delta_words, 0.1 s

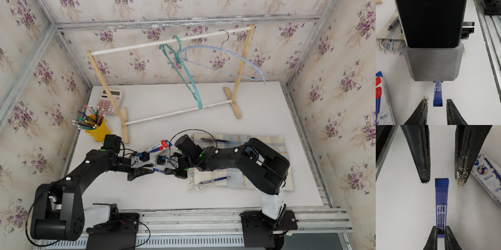R -111 873 325, -75 66 -8, -10 1 99, 10. L -169 824 320, 81 57 8, 10 0 -99, 24. Camera 923, -2 84 54, 100 2 0

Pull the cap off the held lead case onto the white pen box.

R close 10 L right 0 tipaway 0 close 5
